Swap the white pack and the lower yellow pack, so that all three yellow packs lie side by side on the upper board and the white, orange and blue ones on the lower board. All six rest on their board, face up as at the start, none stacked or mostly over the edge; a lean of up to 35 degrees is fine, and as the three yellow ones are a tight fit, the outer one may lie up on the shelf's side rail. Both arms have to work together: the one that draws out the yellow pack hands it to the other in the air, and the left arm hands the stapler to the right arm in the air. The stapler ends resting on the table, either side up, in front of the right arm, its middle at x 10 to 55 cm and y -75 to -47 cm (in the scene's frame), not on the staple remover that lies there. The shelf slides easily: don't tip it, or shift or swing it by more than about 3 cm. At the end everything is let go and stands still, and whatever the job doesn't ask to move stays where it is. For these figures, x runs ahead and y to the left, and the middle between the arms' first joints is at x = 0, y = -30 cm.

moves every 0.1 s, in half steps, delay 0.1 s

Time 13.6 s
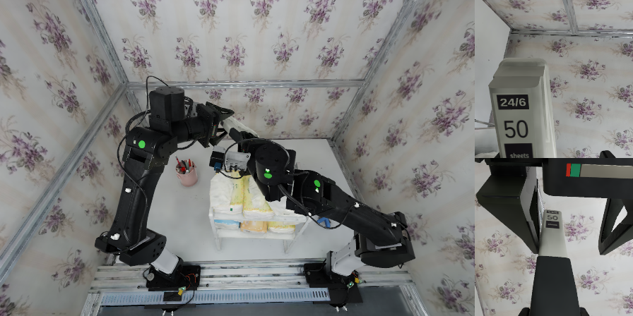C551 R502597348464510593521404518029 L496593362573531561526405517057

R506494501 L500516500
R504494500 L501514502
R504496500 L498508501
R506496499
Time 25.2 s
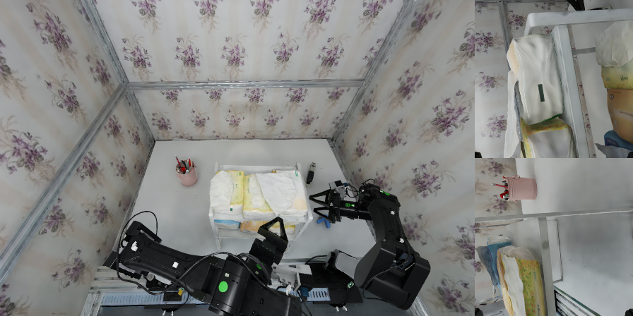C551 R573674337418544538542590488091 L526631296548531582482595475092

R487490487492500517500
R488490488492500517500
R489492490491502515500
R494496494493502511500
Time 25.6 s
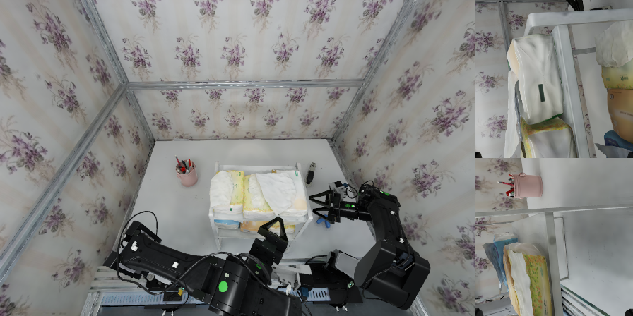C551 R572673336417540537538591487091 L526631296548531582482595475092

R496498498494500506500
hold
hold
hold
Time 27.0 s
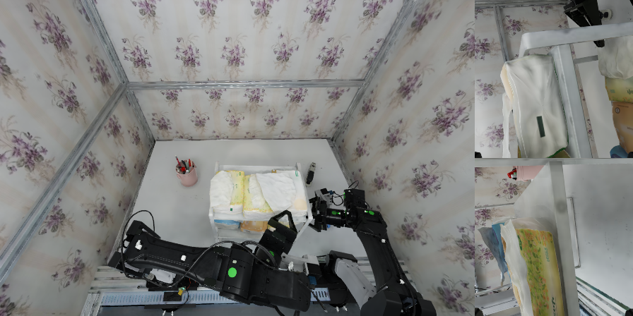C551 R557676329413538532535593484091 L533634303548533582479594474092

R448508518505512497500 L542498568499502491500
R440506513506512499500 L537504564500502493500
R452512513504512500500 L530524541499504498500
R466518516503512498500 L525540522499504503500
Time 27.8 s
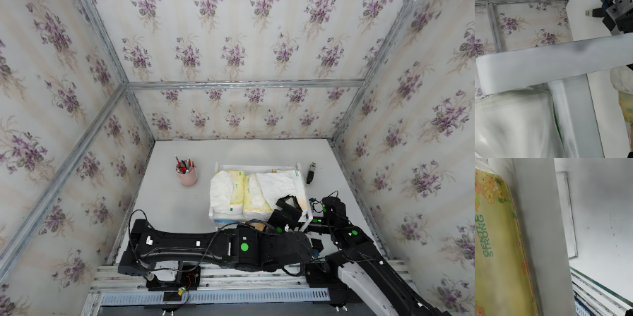C551 R543683323412540526537591483090 L539639316547533582478594475092

R511546514495514491500 L506560501494504513500
R513548513491516489500 L504558500495506515500
R522546505490512487495 L505550490500504512494
R531546497489508486495 L506542480507504507494
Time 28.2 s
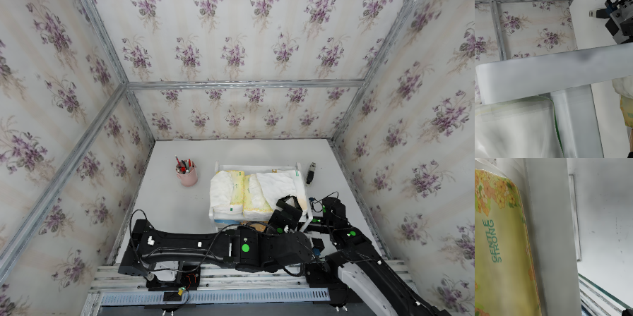C551 R542683324411537526535593486086 L540639317547531583481595476092

R541542494489506486492 L505540466510504505492
R546538495489508486493 L505538455513506506495
R548536494489508486491 L505538447513508506493
R547534492489506486494 L506536449513510506495
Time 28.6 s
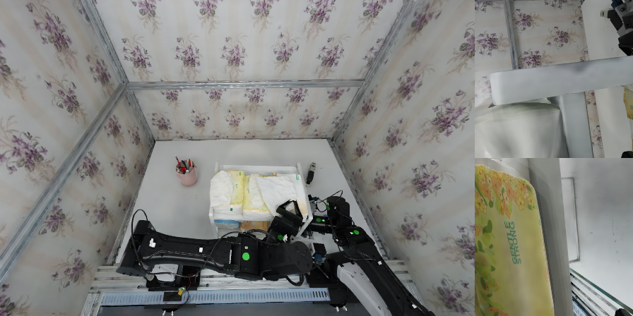C551 R546683324411536527534593487078 L540639314546524585485597481084

R546530495490506487491 L510524452514510503494
R545528496492506486493 L514514454516510500500
R542524500493508488492 L505492474518504491489
R540522504490510487495 L496470493520500483491
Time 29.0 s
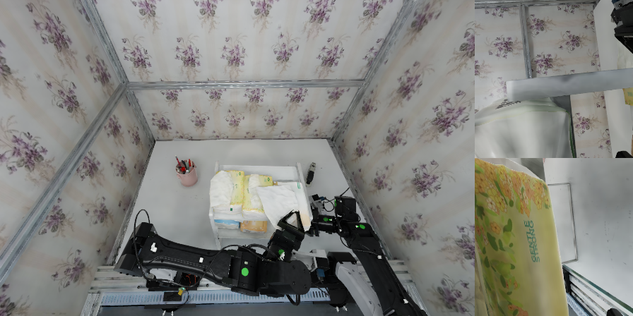C551 R552682325411536529533593485067 L541638307549514586489599490075

R529514501491508489478 L493470485518500484487
R516504500493506488480 L494472471517502485491
R509486504499504487469 L493476469511502487489
R507472507502504487479 L492482479505502490493
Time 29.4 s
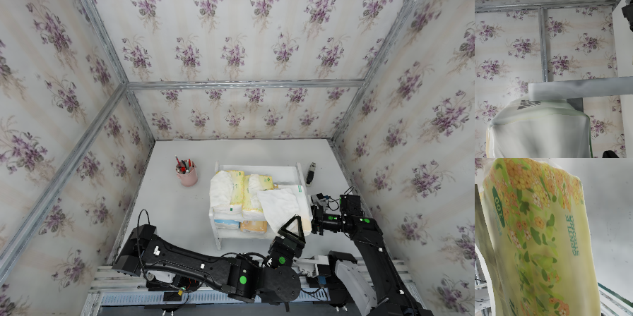C551 R555679325411535530532593484042 L542636303551504586493600500059

R509480511502506487463 L491484496501498490460
R510506505494506487473 L490490504499498491460
R509518504493506488479 L491496505500498493462
R509518504493506488479 L491498505499498494464
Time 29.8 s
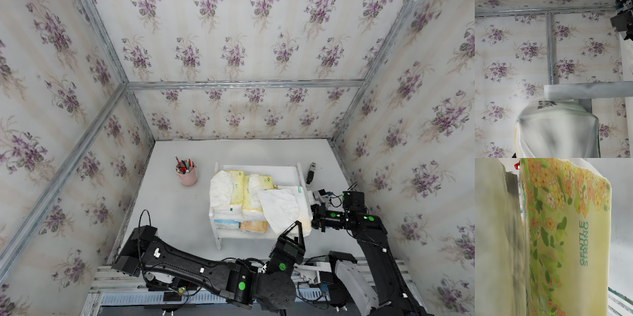C551 R555673326412535531533594487022 L542634300552501585495600502037

R509518504493506488480 L491498505499498494464
R509518504493506488490 L493496504499498494464
R508518505494506490490 L493496504
R508518505495506491490 L493496504
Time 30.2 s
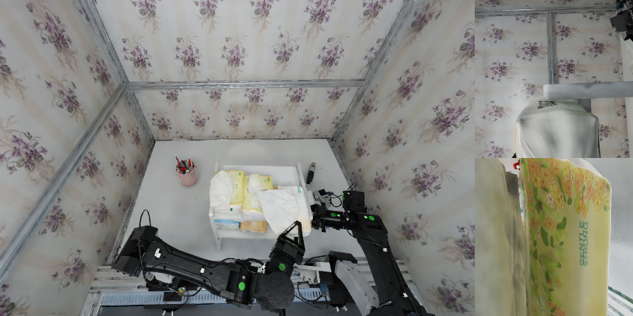C551 R555673326412536531533593486022 L542634300552500585496600502037

R508518505495506491490 L493496504
R507518503496504490490 L493496504
R507516503496504490490 L495496503
R507516503496504493490 L497496502
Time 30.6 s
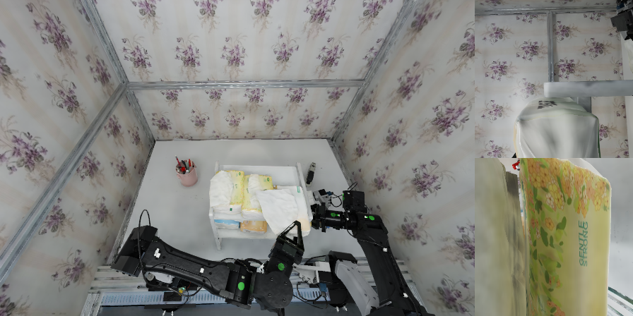C551 R555673326412536531534593487022 L541634301552500585497600502037

R507516503496506493490 L497496502
R507516503496506493490 L497496502
R507516503496504493490 L497496502
R506516501494504494490 L498498501
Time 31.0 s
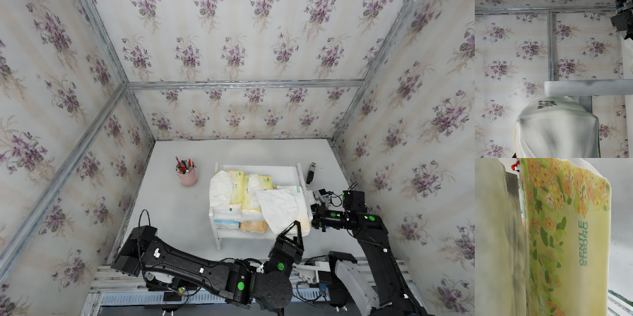C551 R556673326413537531535593487022 L541634301552500585497600502037

R506516501493504497490
R506516501493504497490
R511504495495504496490 L498484497501498502490
R519494489495504496490 L496472493501498506490
R539474499495512496490 L495450484501500502490
R554460512496516498490 L494434475499500498490
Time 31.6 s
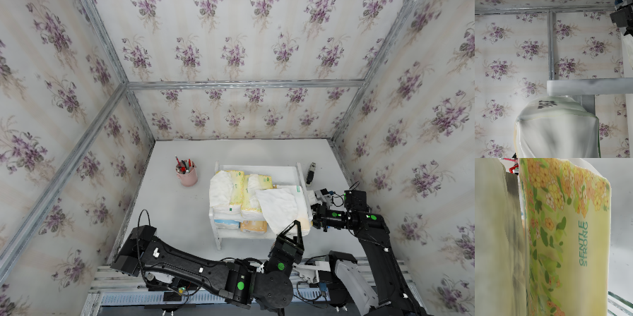C551 R558673327414540533537592485022 L541633300552500586497600502037

R571446532496526498490 L490448452499506498490
R578428546501530502490 L485468429500514500490
R573392558517536504490 L482488405501524502490
R566366565526540505490 L484494393500530500490
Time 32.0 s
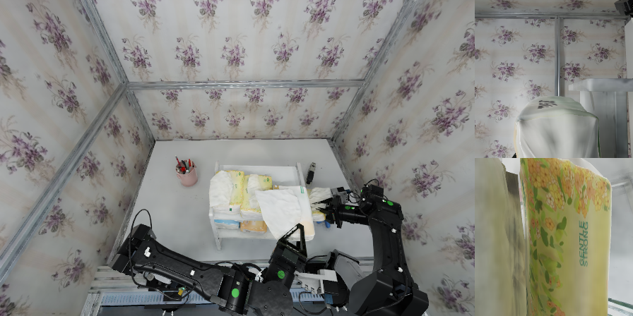C551 R572670333426551543538585465022 L539624293555499583501600500037

R556340569534544505490 L485522392500536500490
R553324575535548507490 L488546392501540502490
R539306575539544509490 L493574413502536499490
R528294572545540512490 L496580428499530494490
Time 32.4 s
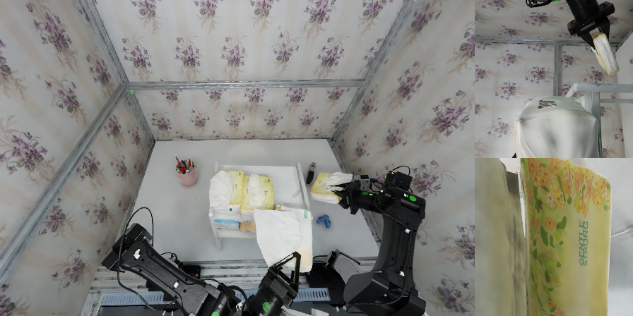C551 R584652343443552564533585460022 L535628277568499573502600500037

R495286561550528521490 L501602452499522494490
R466282551555516525490 L505616469498516497490
R424288525559496532490 L507620481500510500490
R399288503562482537490 L512622481502510503490
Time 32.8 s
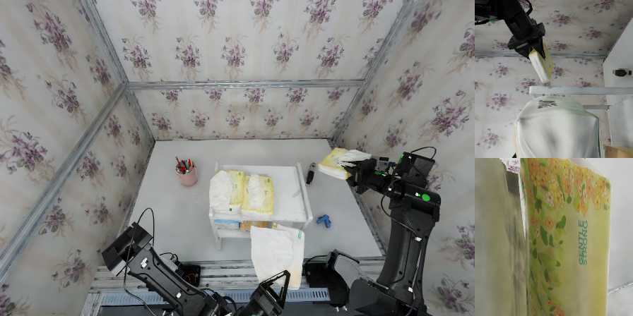C551 R585628352455540580520592466022 L532645272573499569501600500037

R384316475558468537490 L519598500502502503490
R380338456555460537490 L523574519501494502490
R399370449547460527490 L525542534499490498490
R418398447541464522490 L525530541499486498490
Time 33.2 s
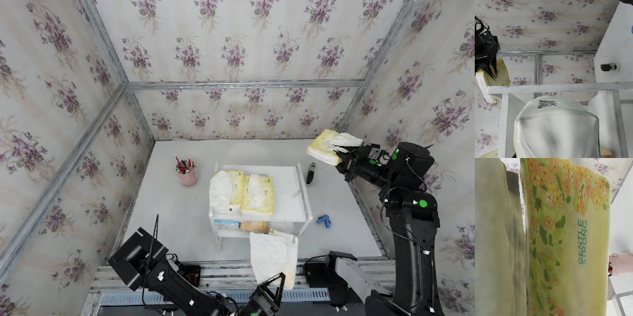C551 R569610352443519580506598481021 L533660275570500571498600502037

R450424460533472512490 L519522523500494500490
R468440470530478507490 L517520504
R477444474530482503490 L514516489502506503490
R477448474529482501490 L515516486502508503490
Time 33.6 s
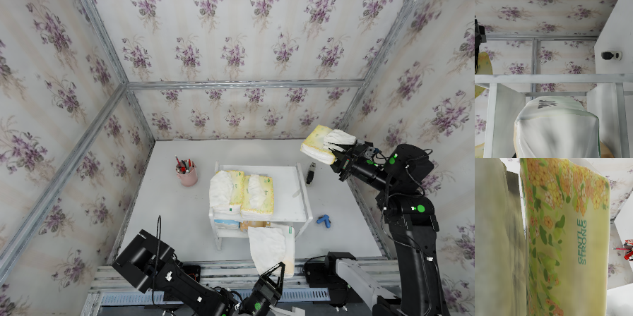C551 R564606349437511577499599486021 L533661281565500576500600501037

R478448471529482498490 L515518486503508505490
R477448470529480498490 L515518486503508505490
R477452470527482498490 L513516487503506505490
R480460475522482498490 L510510489502506503490
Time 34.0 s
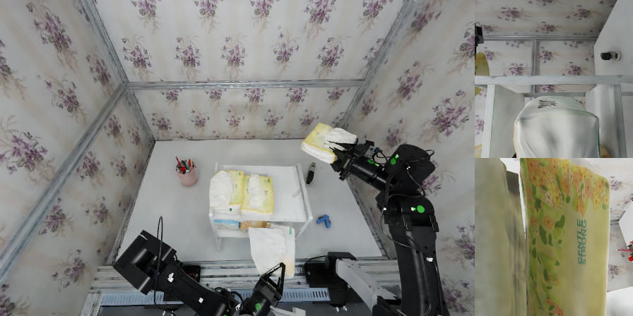C551 R564604349437507577499599489021 L534662280565500576499600501037

R484470482517486497490 L506504491
R489480490512490497490 L504500495
R495486496508496498490 L502500496
R499490498
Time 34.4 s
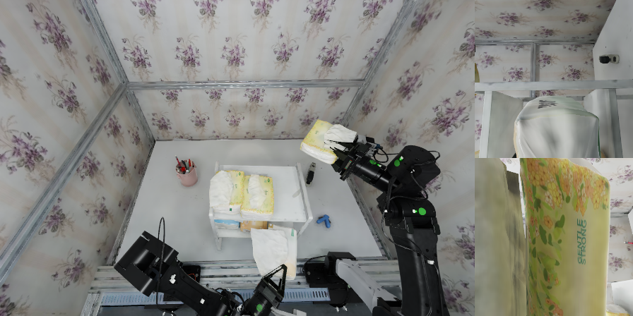C551 R561600346432502573500600497021 L535663280567500575498600501037

R500496500
hold
hold
hold
hold
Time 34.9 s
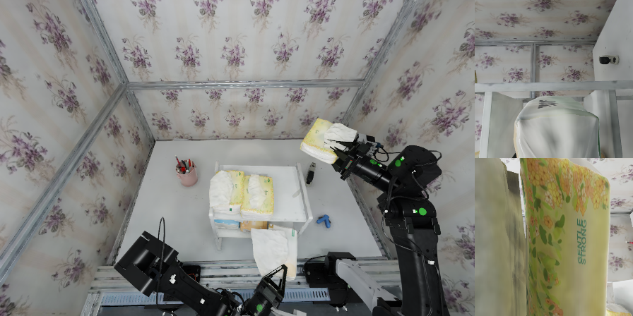C551 R561599346431501572500600499021 L535663279567500574498600501037

hold
hold
hold
L507504515
L512508528499500503490
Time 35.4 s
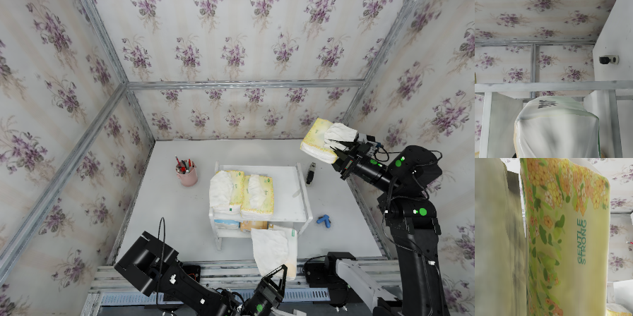C551 R561599346431501572500600499021 L535663279567500574498600502037

L517508555498496504490
L520508582496492505490
L520504591496488500490
L517498586492490495490
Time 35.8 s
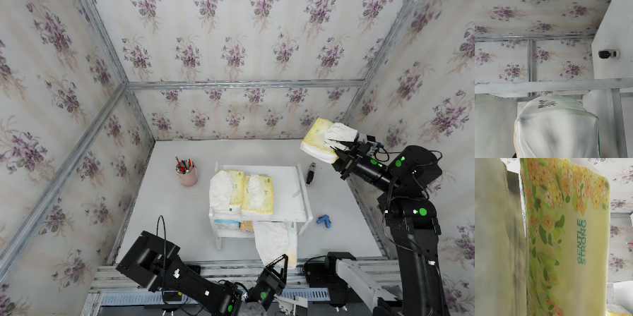C551 R561599346431501573500600499021 L537665289563502577496600501037

L518508560494494494490
L518524541495498496490
L517534520
L510536513
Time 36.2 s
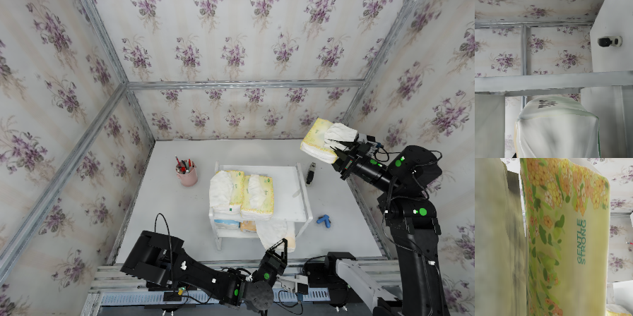C551 R561599346431501573500600499021 L540668299559503581495600500037

L504534510497500495490
L498532508
L498530508497500495490
L497528507498500497490
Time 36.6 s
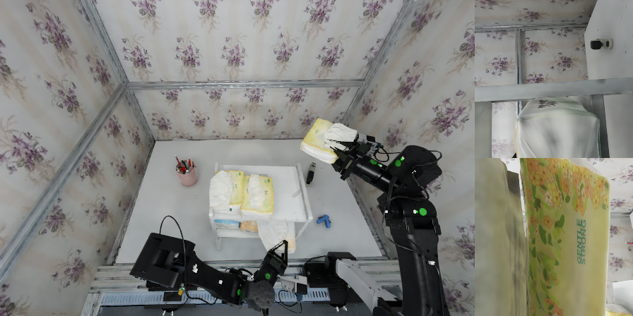C551 R561599346431501573500600499021 L541674300560504580494600500037

L497518507
L497508507
L495506508499498498540
L497506507499498498540
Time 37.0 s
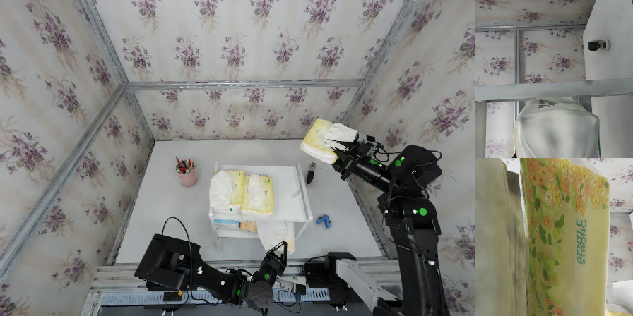C551 R561599346431501573500600499021 L541676300560503580495600499039

L497506507497498499535
L497508507498498501505
L496506505
L498506504
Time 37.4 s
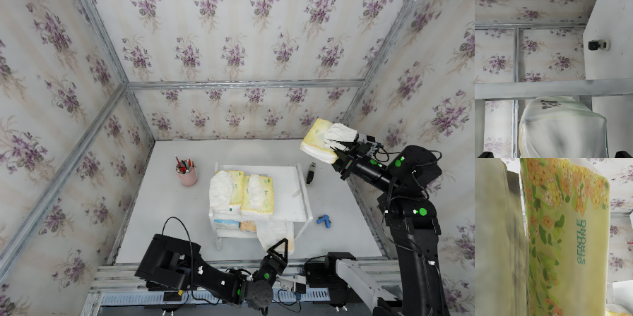C551 R561599346431501573500600499021 L541676300560503580497600499077

L498504501
hold
hold
hold
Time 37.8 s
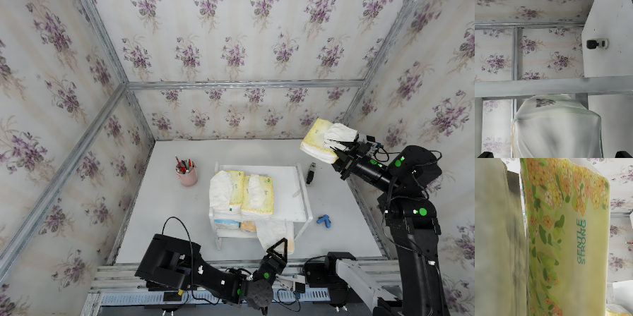C551 R561599346431501573500600499021 L540677300560504580496600498077

hold
hold
hold
L500496500
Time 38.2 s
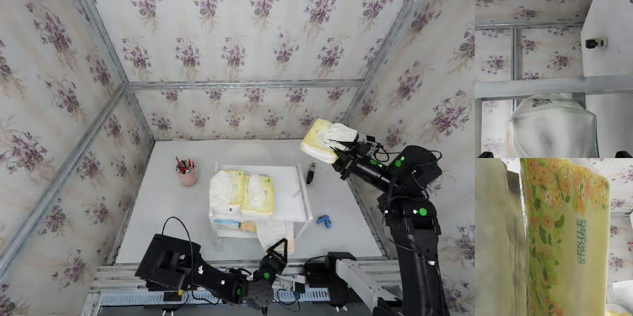C551 R561599346431501573500600499021 L540677301560504580495600499077

L500496500
L500496500
L500496500
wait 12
L483506487499498503500
L465514477498494508500
L455514457497498511500
L451516443498500515500
L467502457496500517500
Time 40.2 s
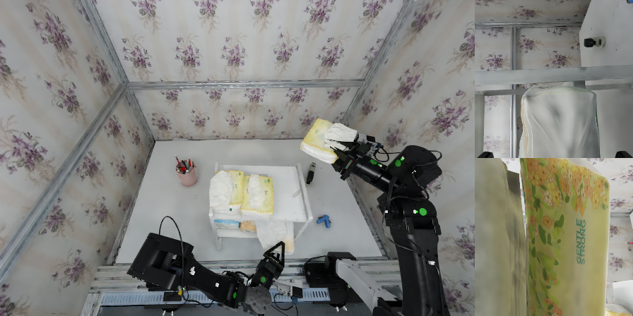C551 R561599346431501573500600499021 L537676296560506580495600497077

L481492477497498518500
L507464496493498511493
L524442501491498505493
L525458522493500504494
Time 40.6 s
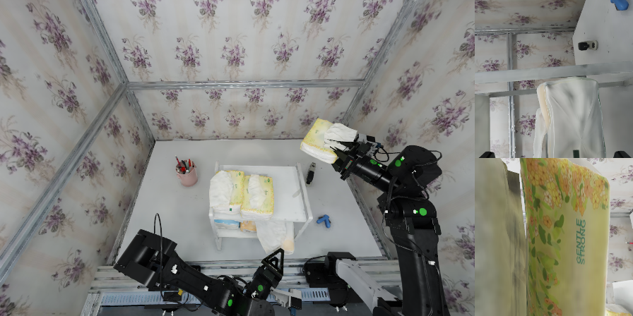C551 R561599346431501573500600499021 L536671291562511578492599493073

L519480542496500505500
L511508556501500509500
L512512558502502511500
L512514558502504508500
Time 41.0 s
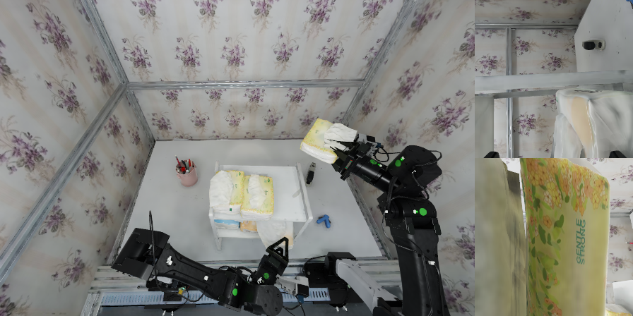C551 R561599346431501573500600499021 L539666298560513579493599489069

L512510558503504505500
L507508554
L507504550501502502500
L506504529
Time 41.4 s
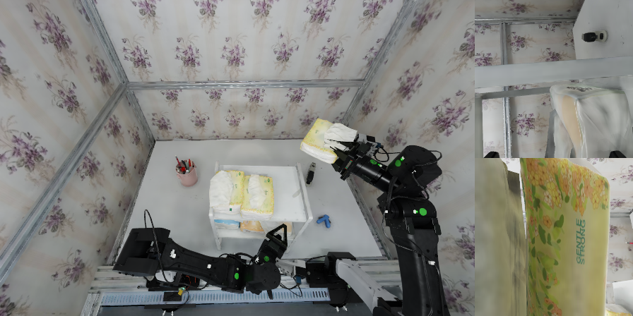C551 R561599346431501573500600499021 L539668309558515580490599489069

L506500510
L495502484502500503500
L481506469501494506500
L479500435501498506500
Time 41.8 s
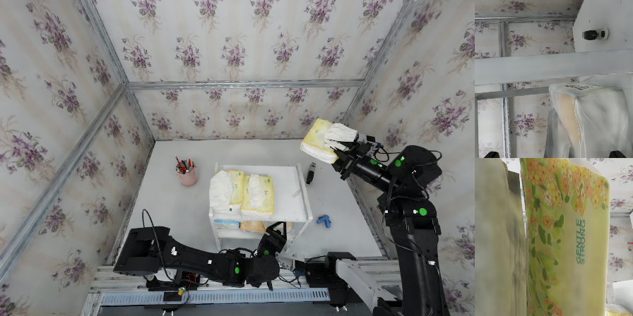C551 R561599346431501573500600499021 L539668312558515580490599489069

L485494406501504506500
L504472406498516504500
L521450419495522503500
L535408450489530497500
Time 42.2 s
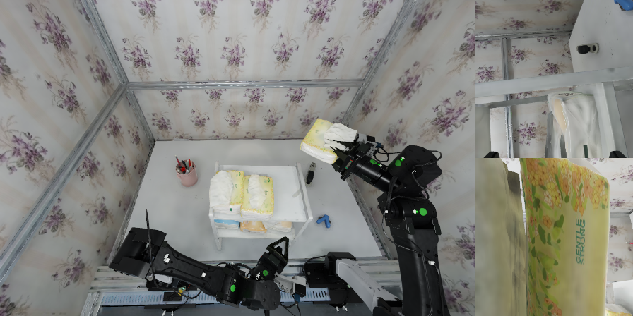C551 R561599346431501573500600499021 L539667297564517575487599490069

L547382466487538494500
L545362482490546492500
L541354494494548494500
L526356500502550496500
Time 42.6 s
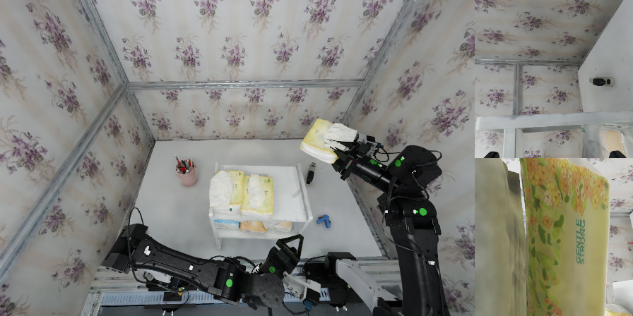C551 R561599346431501573500600499021 L545645293577515562494599484069

L515354502508552498500
L496360509514550496500
L483362515517548497500
L467372534521540496500
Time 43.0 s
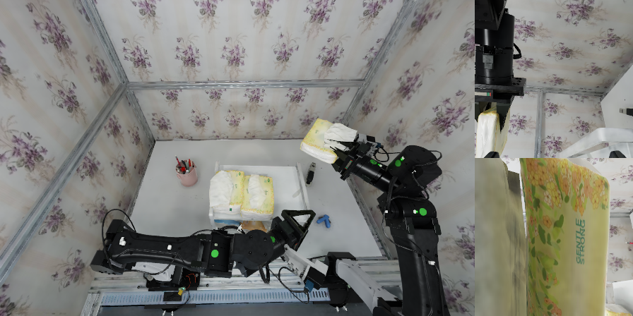C551 R561599346431501573500600499021 L546618299588506546500599486069

L459380548524532497500
L460420569524520501500
L468452578522512505500
L483502590516502514500
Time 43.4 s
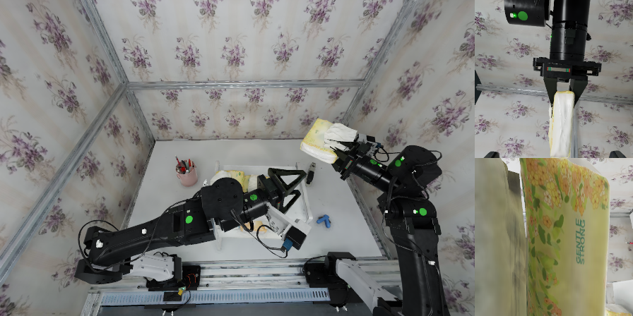C551 R561599346431501573500600499021 L537596313592495540507600496069

L495530599509496518500
L508542582503496517500
L515548563499498514500
L518534529499502510500
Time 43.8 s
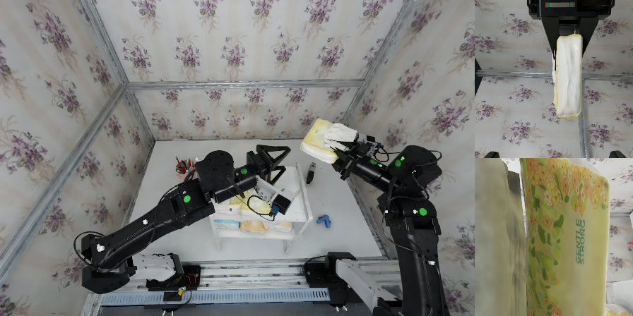C551 R561599346431501573500600499021 L532598330589498546503600500069

L516524511500504507500
L518522503500504507500
L518522506500502507500
L518522506500502507500
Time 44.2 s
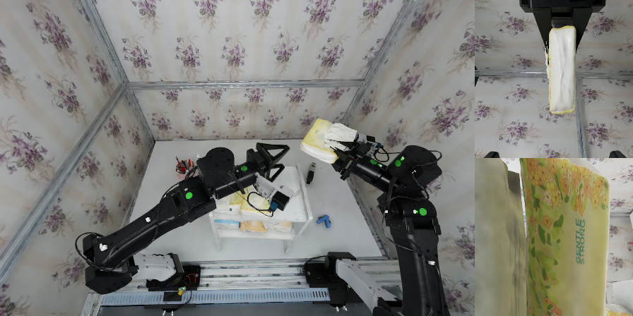C551 R561599346431501573500600499021 L532599332589499545501600500069

L518522506499502506500
L515518505499502506500
L509512504
L503506501
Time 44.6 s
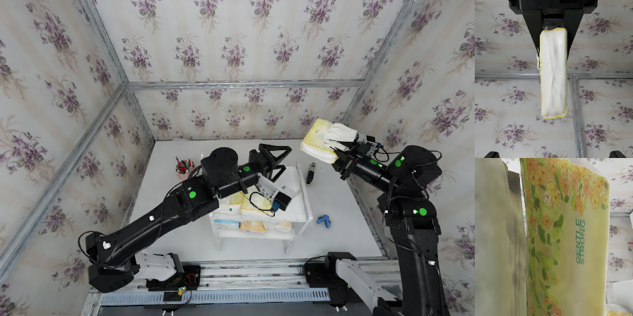C551 R561599346431501573500600499021 L534601332590501545499600500069

hold
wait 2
L516498507500504500500
L531496512500508500500
L558494533500508500500
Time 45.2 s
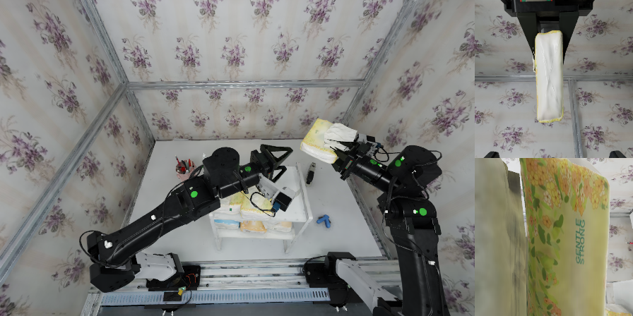C551 R561599346431501573500600499021 L536603333590502543498600499069

L572482549501508497500
L575474550503508493493
L570470546505506492493
L556466527505506492494
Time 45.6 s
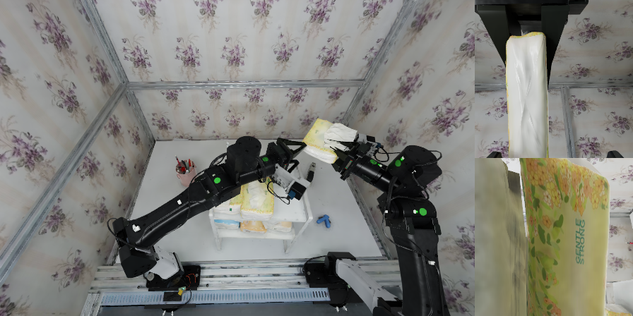C551 R561599346431501573500600499021 L546605340591506541495600497066

L546466518505504492500
L526472508505502492500
L512476500503502493500
L503476493503502493460
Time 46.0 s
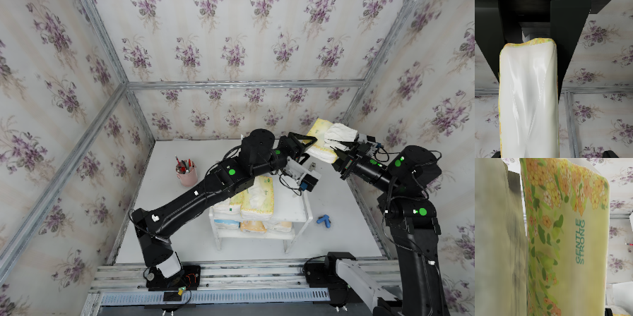C551 R561599346432501573500600498021 L555604345592505539496600498061

L501476494503502493460
R500496500 L501482494502502496460
R502492499 L503496493500502500477
R502492499 L501494494500502500481
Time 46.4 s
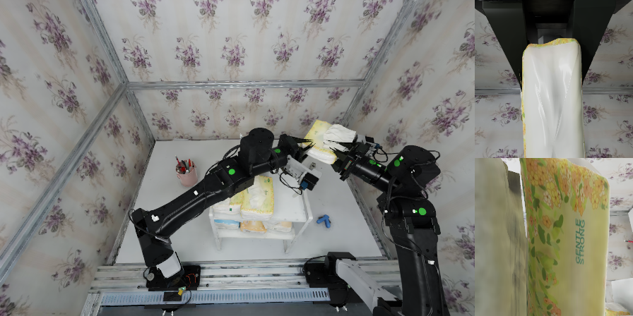C551 R561600346431502572500600497021 L555602345592502539498600499020

R502492499 L502496496500502500481
R502494499 L502496496500500500481
R502494499504500500540 L502496496
R502494499502500499540
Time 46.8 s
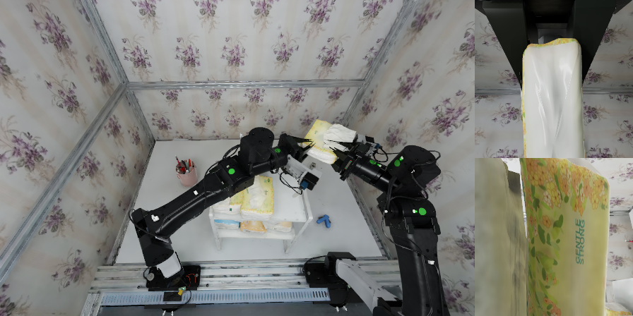C551 R561600346431502572500600497025 L555602345592502539498600500020

R501496502502500499533
R500502500500500500505 L500494500
L497488499
R500506500 L497488499
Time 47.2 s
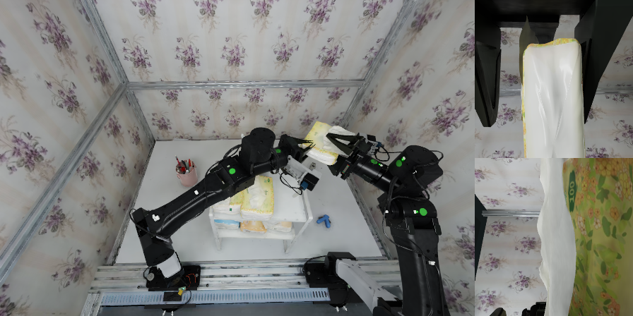C551 R561598346431500572500600500062 L555603345592504539496600498020

R502510503 L497486499
R502510503 L497488499
R499510503 L497488499
R499510503 L497490499
R501506502 L497490499
R501504502 L497490499
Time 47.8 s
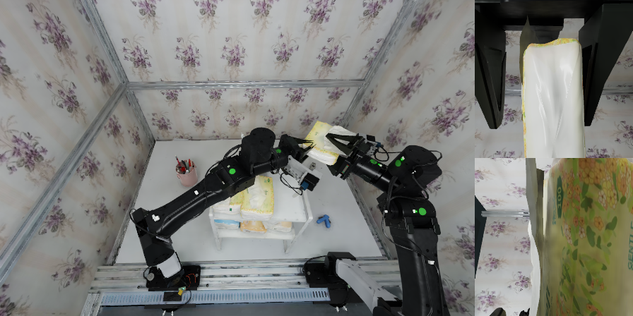C551 R561599346431500572500600500062 L555602345592503539497600499020

L497494499
L498496501
L497496499
hold
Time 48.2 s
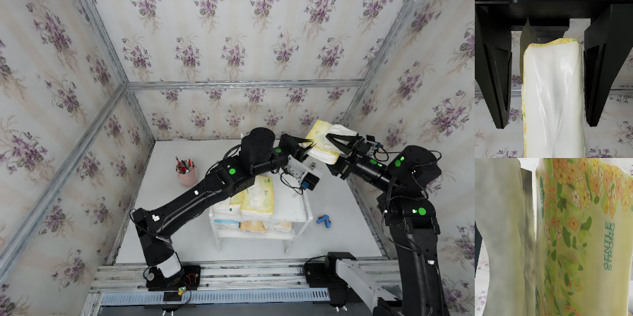C551 R561599346431501572500600499062 L555602345592502539498600500020

hold
R494504494497496499500 L494494509501494497490
R488506488496490500500 L489488516501488494490
R499506472496488500505 L490480504503478489490
R512506458496488500505 L493476488504472483490
